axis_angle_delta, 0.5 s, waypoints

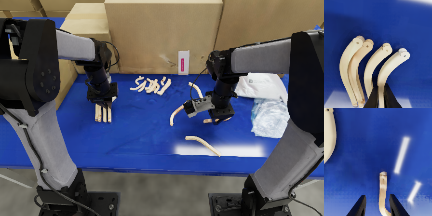R 282 -174 32, -4 -1 -100, 99 14 -4, 36. L 344 218 18, -2 0 -100, 16 -99 0, 9. Camera -75 3 562, 60 1 -80, 1 -100 -1

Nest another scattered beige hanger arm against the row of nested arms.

right position: 0.8 0.2 -0.9; rotation: 0.23 -0.77 -0.60 2.3; gripper: 3.6
left position: 0.0 1.3 0.1; rotation: 0.01 0.36 -0.93 0.8; gripper: 0.0
